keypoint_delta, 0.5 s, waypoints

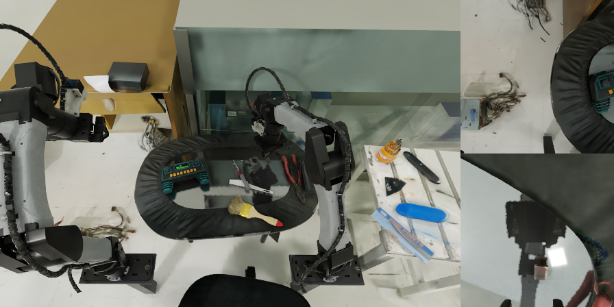R 149 824 558, 0 100 0, 90 0 44, 27. L -365 560 435, 1 89 46, 100 0 -1, 93. Camera 872, 1 83 56, 100 -1 0

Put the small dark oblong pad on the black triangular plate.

R506543498505500501497500496 L500500500
